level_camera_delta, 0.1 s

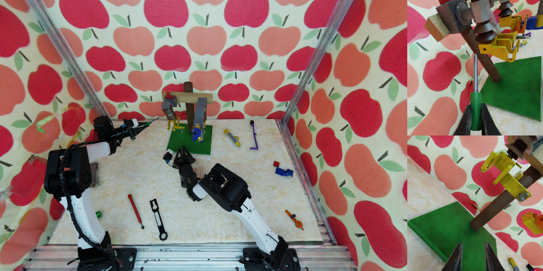R -114 703 501, -21 -4 98, 73 -67 13, 28. L -294 612 588, 84 7 53, 42 55 -73, 13. Camera 798, 0 76 65, 100 0 0

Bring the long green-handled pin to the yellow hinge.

R498473497507496500501 L496504512517499516487
